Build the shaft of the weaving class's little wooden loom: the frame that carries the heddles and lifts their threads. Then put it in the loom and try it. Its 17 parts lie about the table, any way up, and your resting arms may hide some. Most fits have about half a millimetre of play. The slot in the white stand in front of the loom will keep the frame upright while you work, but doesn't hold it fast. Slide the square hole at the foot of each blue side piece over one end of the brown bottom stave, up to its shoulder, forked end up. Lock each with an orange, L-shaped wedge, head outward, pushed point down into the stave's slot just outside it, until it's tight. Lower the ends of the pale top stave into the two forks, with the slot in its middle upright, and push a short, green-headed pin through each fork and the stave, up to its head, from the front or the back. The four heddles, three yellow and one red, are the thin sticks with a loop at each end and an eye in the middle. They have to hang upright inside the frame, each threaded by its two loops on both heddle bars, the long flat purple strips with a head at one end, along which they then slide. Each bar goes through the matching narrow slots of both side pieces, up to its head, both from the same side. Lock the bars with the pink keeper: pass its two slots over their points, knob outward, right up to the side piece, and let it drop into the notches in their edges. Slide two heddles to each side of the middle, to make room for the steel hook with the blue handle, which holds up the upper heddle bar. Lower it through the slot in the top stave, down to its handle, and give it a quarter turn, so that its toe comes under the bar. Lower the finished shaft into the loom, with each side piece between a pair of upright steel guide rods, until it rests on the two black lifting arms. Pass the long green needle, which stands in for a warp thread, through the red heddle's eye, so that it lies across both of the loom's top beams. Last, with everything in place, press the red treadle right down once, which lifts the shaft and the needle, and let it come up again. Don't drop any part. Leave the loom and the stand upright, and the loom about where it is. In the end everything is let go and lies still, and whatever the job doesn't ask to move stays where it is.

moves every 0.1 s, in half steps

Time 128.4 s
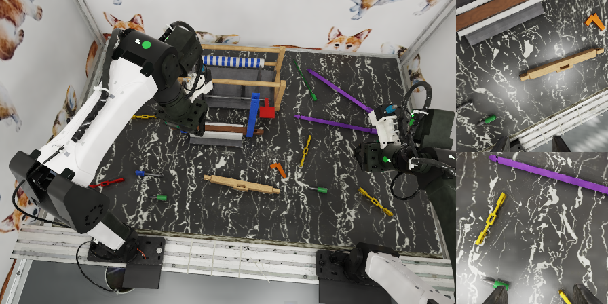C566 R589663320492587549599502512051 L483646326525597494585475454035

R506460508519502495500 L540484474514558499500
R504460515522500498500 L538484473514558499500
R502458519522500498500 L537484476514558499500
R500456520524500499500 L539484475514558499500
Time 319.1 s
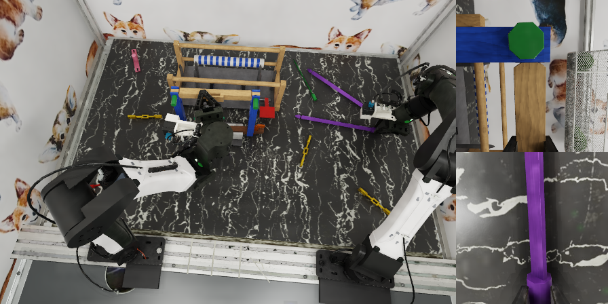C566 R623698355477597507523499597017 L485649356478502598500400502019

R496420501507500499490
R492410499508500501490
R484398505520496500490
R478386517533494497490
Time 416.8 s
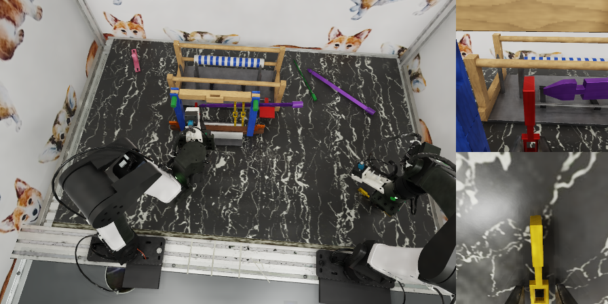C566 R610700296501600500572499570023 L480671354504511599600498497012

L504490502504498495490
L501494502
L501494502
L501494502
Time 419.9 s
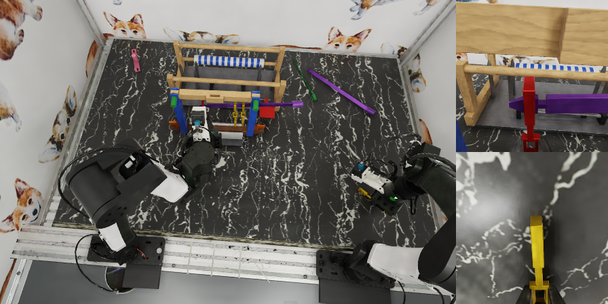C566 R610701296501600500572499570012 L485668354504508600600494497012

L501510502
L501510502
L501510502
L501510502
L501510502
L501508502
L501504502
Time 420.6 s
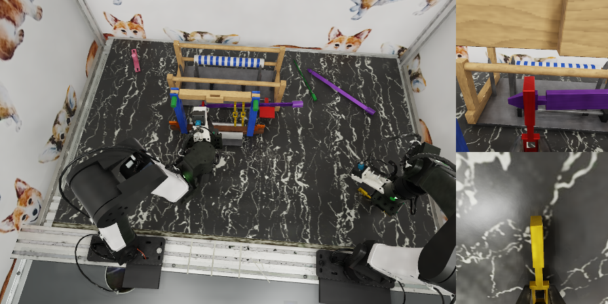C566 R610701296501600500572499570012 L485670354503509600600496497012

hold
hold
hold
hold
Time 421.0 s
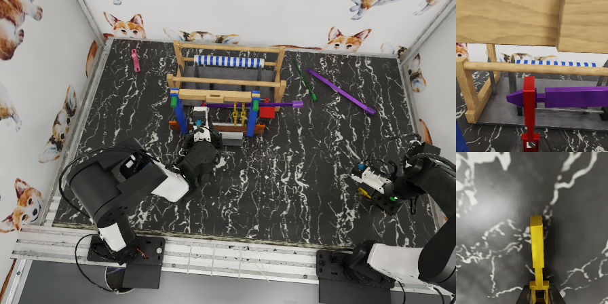C566 R610701296501600500572499570013 L485670354503510599600496497012

hold
R504494505502500499490
R505486509503500498490
R503478508 L507500499
R504472505 L513502500498498501490
R502462503502500499490 L524502499
R502454503 L529504498
R505442506501498494490 L533508497
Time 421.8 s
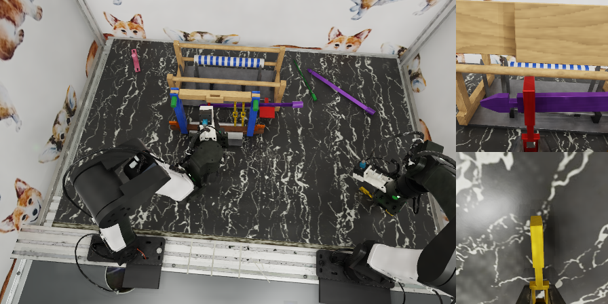C566 R610697296501600500572499570013 L490669354503509600600496497012

R506434508498496491490 L534508499497496502490
R513438533505496484490 L533508500
R517444555510498477490 L530506499
R522452567512500473490 L524508499
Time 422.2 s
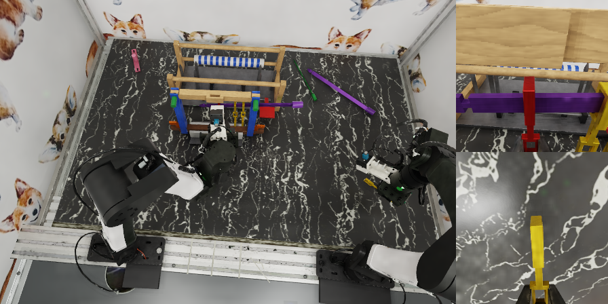C566 R611690301508600503569493572013 L496668354503509600600495498012

R520456578516502472490 L519508498498496501490
R520462588519502472490 L519508498
R516464596524502472490 L517506499500500500490
R510462601526502472490 L512506499
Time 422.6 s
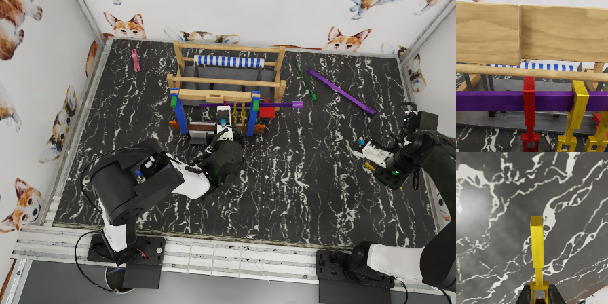C566 R611686313518598510567481572013 L500669354503509600600495498012

R505458605529502472490 L504506499
R503458602530502474490 L500504500
R499458602533504477490
R493456605534504479490
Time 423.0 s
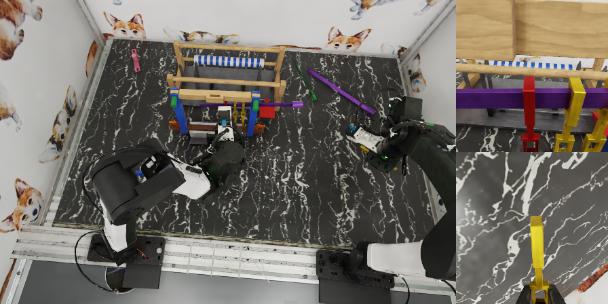C566 R609683325527594520563467571013 L500669353503510600600495498012

R489456603534504481490
R485454598535504483490
R486454587533504484490
R486456577530504487490
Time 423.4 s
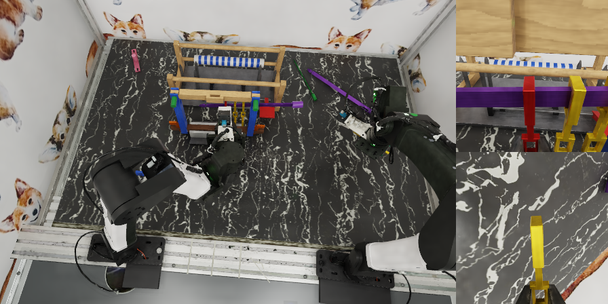C566 R605681336532590530560456567013 L500669353503510599600495498012

R490458569529506488490
R492462562525506490490
R492468552521504491490
R492472545518502494490
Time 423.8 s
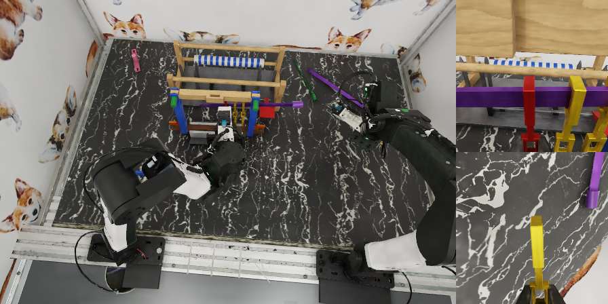C566 R603679342535587535558451564013 L500669353503510600600495498012

R491474540516502495490
R489476539518500497490
R489476539516500498490
R488476540516500498490
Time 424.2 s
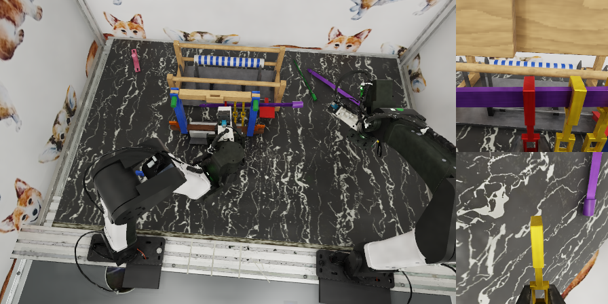C566 R601680344534586537558450564013 L500669353503510600600495498012

R490478536515500496490
R495476532515500496490
R498472530515502496490
R501474527513502497490
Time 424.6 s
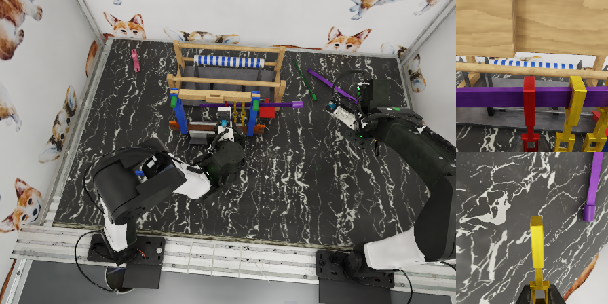C566 R600680345534586538558449564013 L500669353503510600600495498012

R501474524512502496490
R501474524512502496490
R501474524512502496490
R501474524512502496490
R501474524512502496490
R502474526512502496490
R500476523510502497490
R501484517509502498490
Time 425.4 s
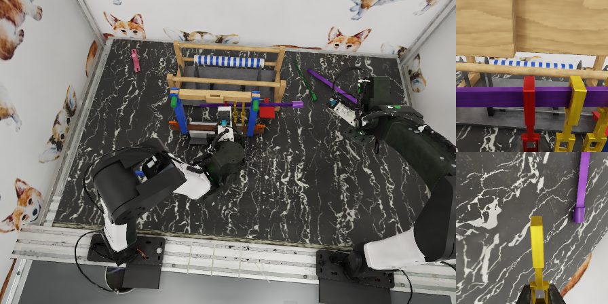C566 R600678347535585540557447562013 L500669353503510600600495498012

R500492510
R501494507
R501494507
R501494507
R501494507
R501494507
R501494507
R501494507
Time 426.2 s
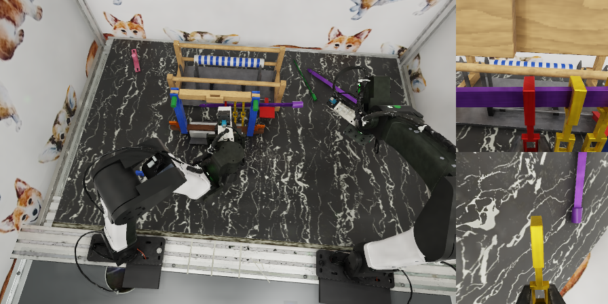C566 R600677347536584541558446561013 L500669353503509600600495498012

R499496506
R499496506
R500496503
hold
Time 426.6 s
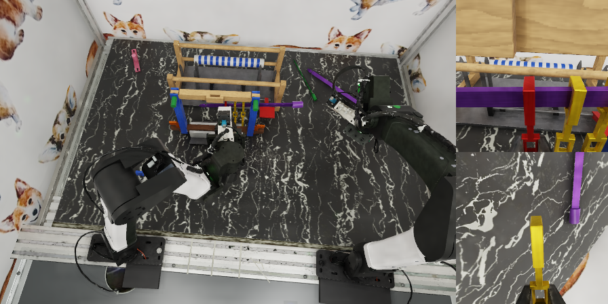C566 R600677348536584541557445561013 L500669353503509600600495498012

hold
R500494497 L500500500500500500514
R499488493 L500500500500500500508
R490470490502504496490 L496498498500500500506
R480454488502510493490 L492494493
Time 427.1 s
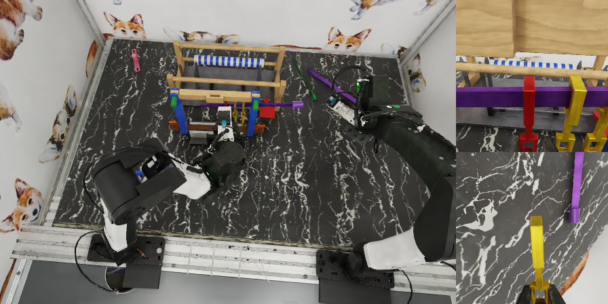C566 R599676348537583541557445561013 L500669353503509600600495498020

R466430489505510491490 L490494487
R462416487510512490490 L490492480500498500500
R474428482508512491490 L490490480
R474428477510514490490 L492484476
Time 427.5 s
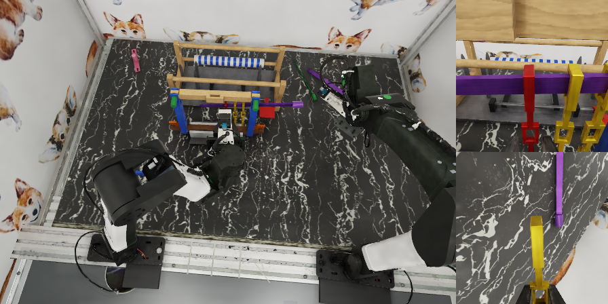C566 R591666349541579545556439556013 L500670352502510599600497498020

R474426472510514490490 L489484473
R466420473511512489490 L489484470500496497500
R459416476519510488490 L484474469498498501500
R457418478523510487490 L477464467498498507500
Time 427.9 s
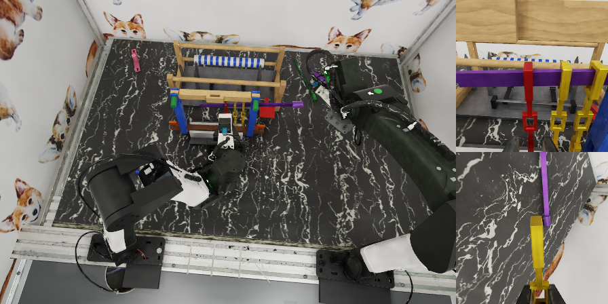C566 R582656349546574549554433550013 L500668347502510599600496498020

R458426479524508489490 L471460466496498511500
R451436490528506491490 L467456477494500515500
R448442498531506494490 L465460487492504519500
R440444504535504496490 L459462496490506523500
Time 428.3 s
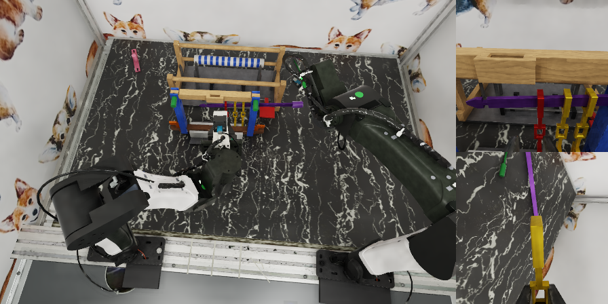C566 R571648348547566559551425542013 L497659344502510599600498498020

R462456504529506498490 L470480498490506520500
R460462503530506499490 L472478499490506520500
R453462501531504501490 L472472496490508520500
R432458500536500500490 L468452497492508516500
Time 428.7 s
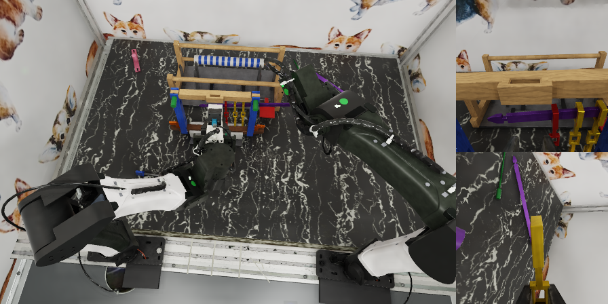C566 R561643348546557568551420532013 L492653344503512599600504496020

R450468501528500501490 L476460498494506512500
R452476497528502501490 L471466495493506513500
R450482491528502501490 L464468493491506517500
R441488485528500501490 L454460490491506517500
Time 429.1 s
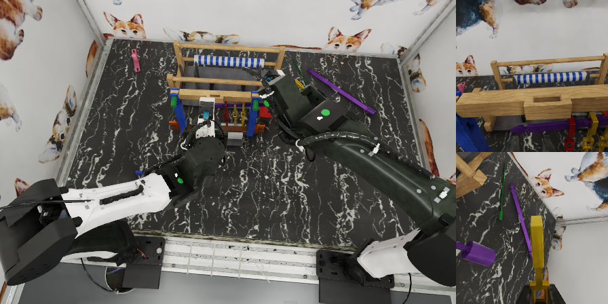C566 R550639347542548577551417523013 L487647344504515599600508495020

R430492481531498504490 L442452484491506517500
R434492480532500505490 L435458482489508521500
R437488481532500508490 L431464480486508524500
R433488479533500513490 L426472479482508526500
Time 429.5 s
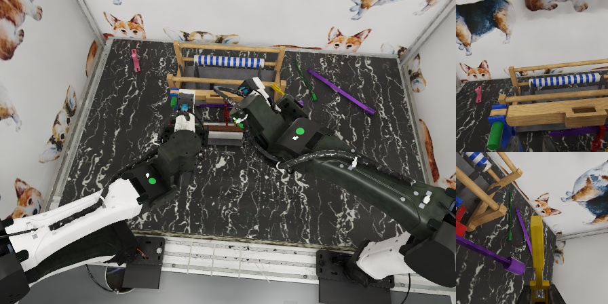C566 R536638343536539585554417515013 L476638342503517598599513495020

R432490477534500514490 L426480479478508527500
R436494479532500515490 L427490478476508528500
R442500481528502516490 L441506490471510528500
R450502488526502518490 L453522501470510526500
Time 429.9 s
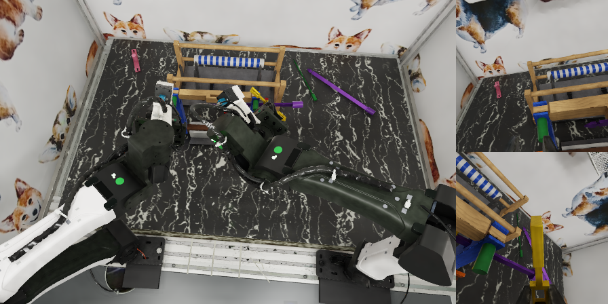C566 R524637340529529591560420506013 L464634341500526597597522494020

R453504488525502519490 L462532509467510523500
R455504487522502518490 L465534510466510521500
R443510486523500523490 L466542521465510517500
R432518484524500527490 L465548533465512514500
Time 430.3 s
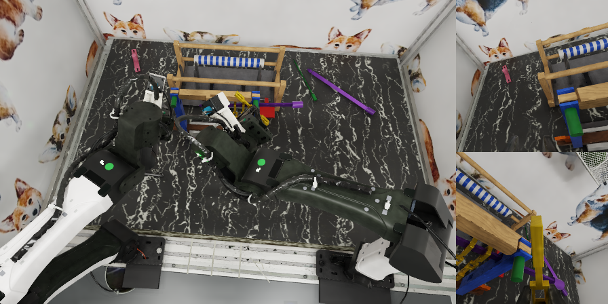C566 R514638337524523594568427501013 L456639345496540591595531491020

R435520488522500528490 L470550533467512510500
R441518493519500528490 L481544530474514505500
R450512498518500529490 L489530529482514499500
R453506501516502531490 L487522533488512497500
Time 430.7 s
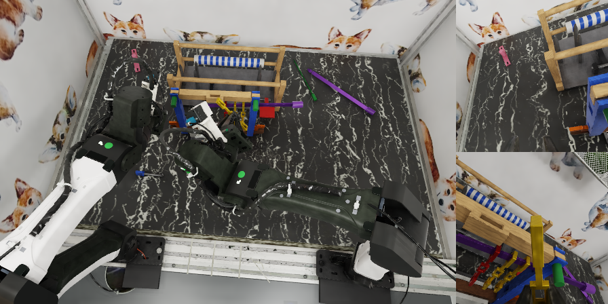C566 R503641336519518597577436498013 L450649351494554584593533485020

R450506501517500532490 L487518535489512496500
R441520505514498535490 L481524538488512494500
R433528509514494537490 L475530540487510493500
R430534511512492539490 L473536536487510493500
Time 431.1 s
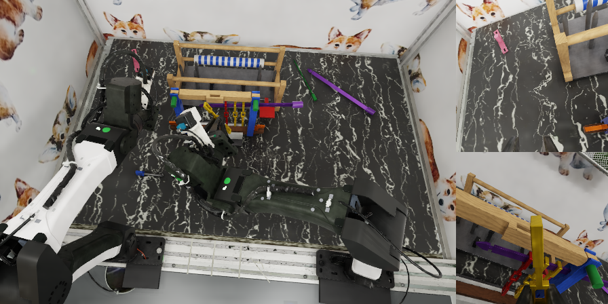C566 R494647336514515598584446496013 L444657356494563577594530482020

R431540518513492543490 L471536531488508491500
R431544526514492547490 L471534525487504490500
R441536525513492543490 L476522521493502491500
R448540530516492546490 L492504516498504491500
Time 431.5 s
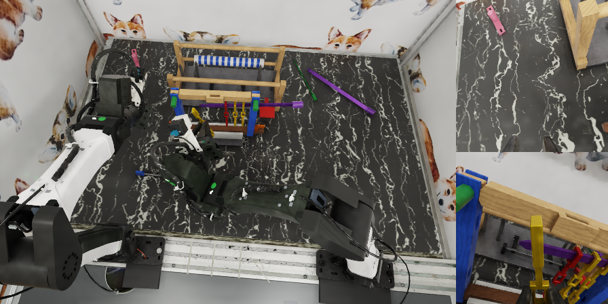C566 R485657339509512599592461497013 L437666359495571570595526481020

R455538533516494546490 L503488510504506495500
R463530531516494543490 L507478509506506495500
R470528526513494540490 L507478509506504495500
R478520524514494537490 L505478509506504495500
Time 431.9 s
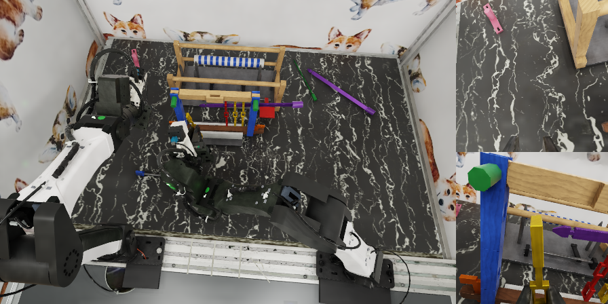C566 R478665341504508600597476498013 L437667359496572570595525480020

R483514523513496536490 L505480509508504497500
R486514521511496530490 L503480508506504498500
R491510517508496524490 L503482508506504498500
R493506518508496517490 L503482508505502496500
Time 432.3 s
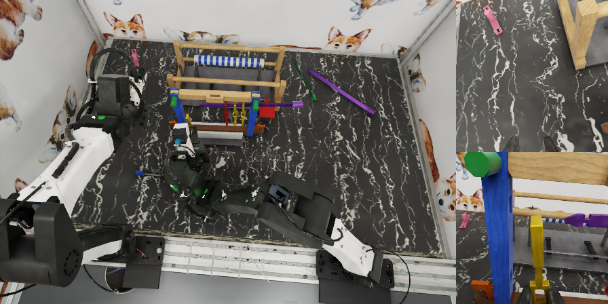C566 R476669343502504600599488499013 L438666360497571570595525479020

R496506518507498515490 L503482508505502496500
R498510520506500511490 L503482508505502496500
R499514518505500509490 L502482506505502496500
R499516518503500508490 L502484506505502496500
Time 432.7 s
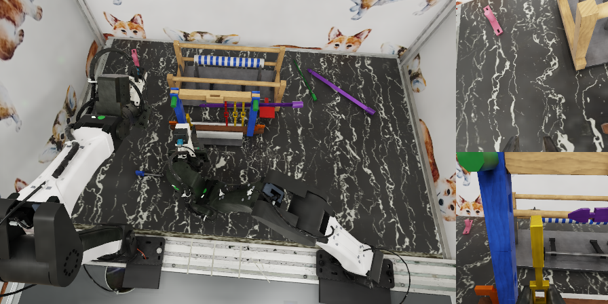C566 R475670344502502600600493498013 L438666360497571570595525479020

R499512516502500506490 L504484505505502496500
R501508514 L504484505505504496500
R501504512 L502484506505502496500
R503502510 L504484505505502496500
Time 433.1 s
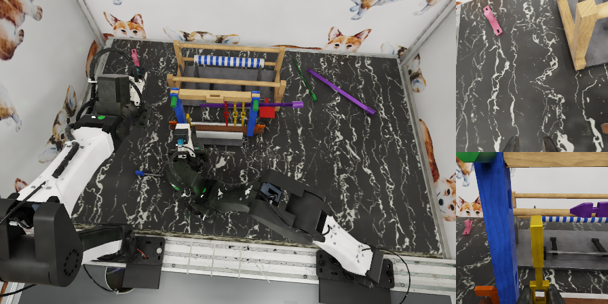C566 R475671345502502600600495498013 L438666360497571570595525479020

R503504510 L502484506505502496500
R503504510 L502484506505502496500
R503504510 L502484506505502496500
R503504510 L502484506505502496500
R503504510 L502484506505502496500
R503504510 L502484506
R502504509 L504486505
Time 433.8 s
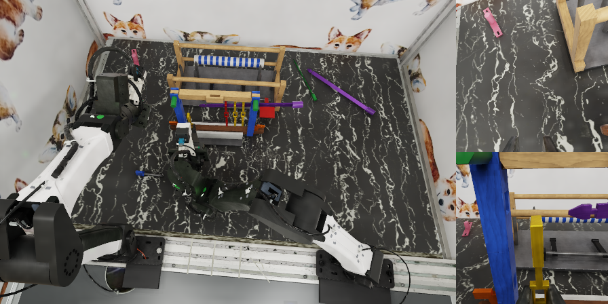C566 R476671346503502600600496497013 L438665360498571571595524479020

R501504504 L502490503
L500492500
L500494500
L500494500
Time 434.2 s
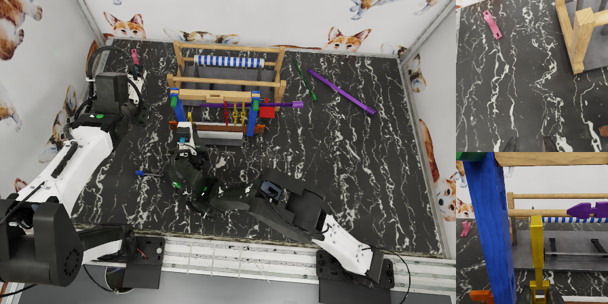C566 R476671346503502600600496497013 L438665361499570571595523479020

L500494500
L500494500
L500494500
L500494500
L500494500
L500494500
L500494500
L500496500
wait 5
R500500500
R499498506500500497490
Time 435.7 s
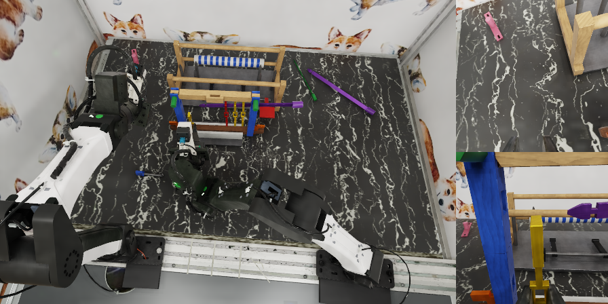C566 R476671346503502600600496497013 L438664361499570572595523479020

R500498510
R498496517
R498494524503500500490
R499494528
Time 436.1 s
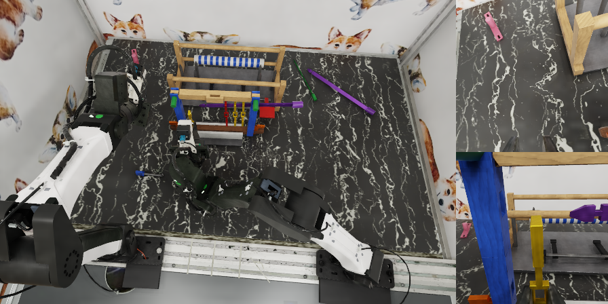C566 R476672348503501600600496497013 L438664361499570572595523479020

R499496531
R501494530
R501488527500498497490
R500488520
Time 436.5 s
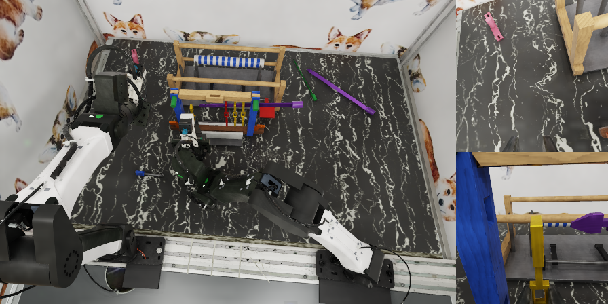C566 R477672353503501600600497497013 L438664361499570572595523479020

R504488512
R508488504500498497490
R511486501
R517484499500500500490
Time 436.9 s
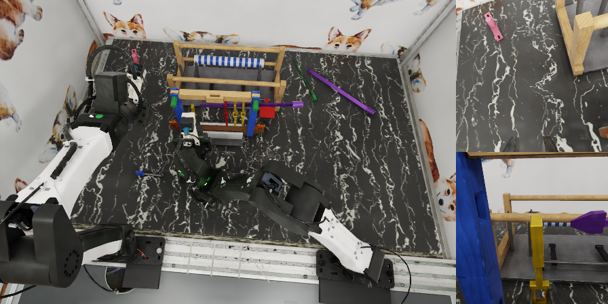C566 R478673354502501600600495498013 L438664361499570572595523479020

R516478501
R515472503
R514470505
R510468503
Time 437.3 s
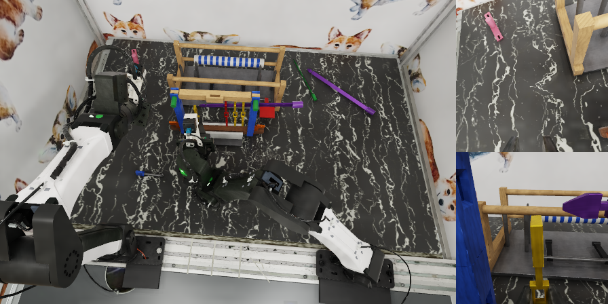C566 R479675354502502600600493498013 L438664361499570572595523479020

R508464501504500505490
R506462501504500505490
R504462499504500505490
R504462499504500505490
R504462499504500505490
R504462499504500505490
R504462499504500505490
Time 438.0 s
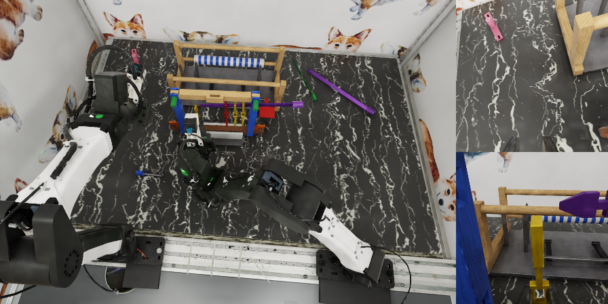C566 R480675354502502600600493498013 L438664361499570572595523479020

R504462499504500505490
R504464499504502505490
R503470500
R503482500
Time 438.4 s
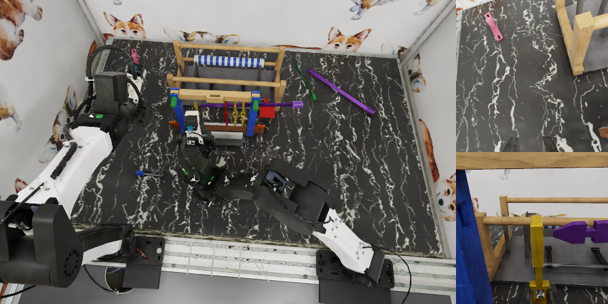C566 R480671354502501600600496498013 L438664361499570572595523479020

R501494502
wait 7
R502498499
R504500499
R507500499
R512500499
R516500498
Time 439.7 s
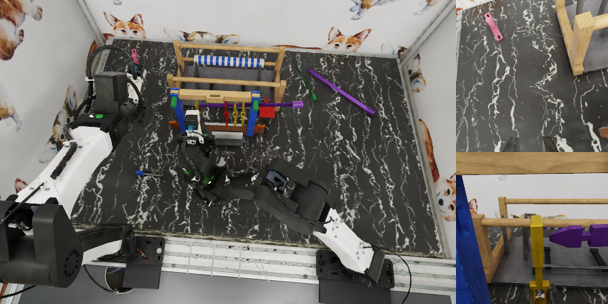C566 R481671354502501600600495498013 L438664361499570572595523479020

R519500498
R519500498
R519500498
R516500498
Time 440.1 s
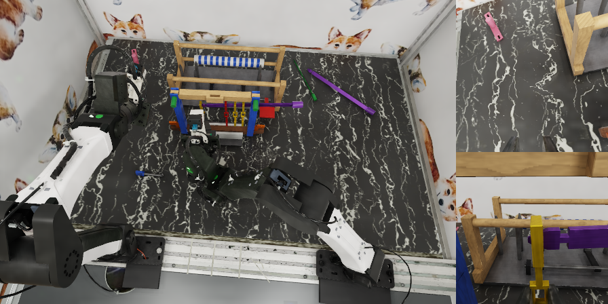C566 R484670354504501600600495496013 L438664361499570572595523479020

R513498497
R508498497
R502500496
R499502496
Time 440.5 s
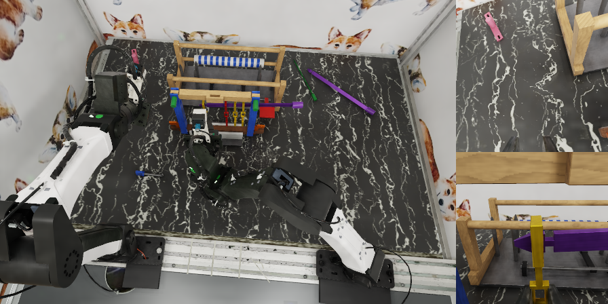C566 R485670355504501600600495496013 L438664361499570572595523479020

R499504496
R499504496
R499504496
R499504496
R499504496
R498502497
